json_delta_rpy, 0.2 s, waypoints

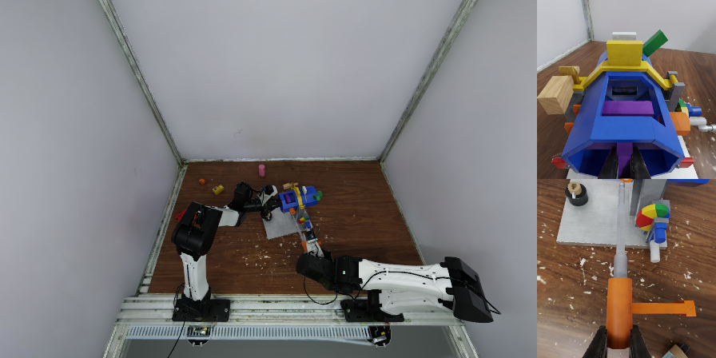R 166 -86 117, 69 15 -71, 26 -96 5, 20. L 392 16 116, 25 -94 -24, -97 -26 0, 12. Camera -130 49 910, 64 2 -77, 0 -100 -2

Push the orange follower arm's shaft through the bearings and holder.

{"right": {"position": {"x": -0.2, "y": 0.0, "z": 0.0}, "grip": 0.07}, "left": {"position": {"x": 5.8, "y": -11.3, "z": -5.4}, "rotation": {"roll": -0.6, "pitch": 0.0, "yaw": -0.2}, "grip": 0.00}}
